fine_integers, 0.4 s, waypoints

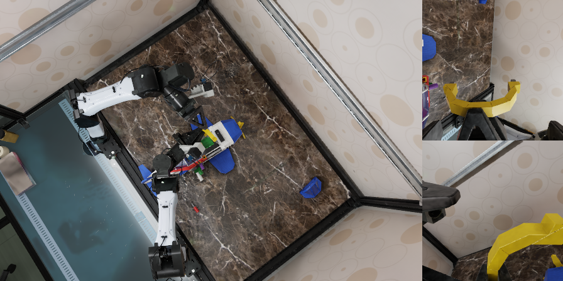R 348 18 324, 99 15 -1, 12 -84 -53, 8. L 354 39 355, 10 -85 -51, 5 -51 86, 91. Camera 262 -157 1346, 9 12 -99, 81 -59 0
34769,1790,32395,-18952,3977,-18004,833,35352,3886,35521,21019,1177,777,9148

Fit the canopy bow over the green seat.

34667,1514,33251,-18665,4121,-18032,0,35327,4128,35162,21181,1383,936,9192
